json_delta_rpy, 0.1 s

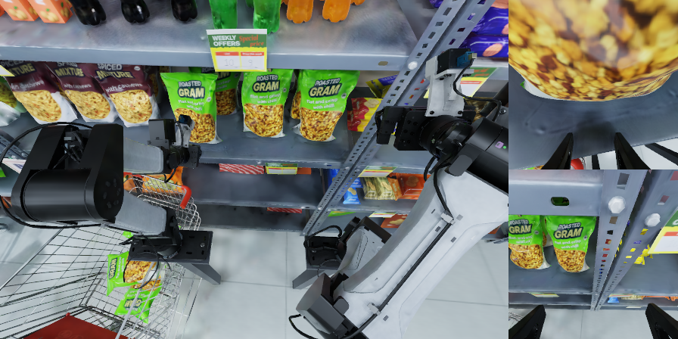R 190 -269 318, 85 1 -52, 2 -100 3, 95. L 298 224 16, 65 -13 -75, -17 -98 2, 42. Camera -139 3 651, 51 2 -86, 5 -100 0

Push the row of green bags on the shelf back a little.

{"left": {"position": {"x": 4.4, "y": -1.4, "z": -0.6}, "rotation": {"roll": -0.1, "pitch": -0.3, "yaw": -0.2}, "grip": 0.44}}
